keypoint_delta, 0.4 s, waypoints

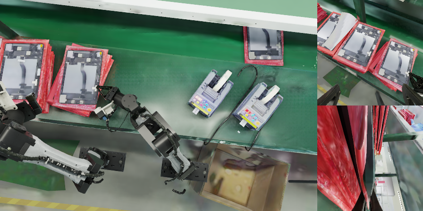R -257 1114 264, -87 7 49, -2 -99 11, 8. L -451 835 155, -27 71 66, 92 0 39, 93. Camera 1219, 0 99 17, 100 0 0

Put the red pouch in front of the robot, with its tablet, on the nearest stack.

R492518500498492497498509495 L500500500500501500500500500
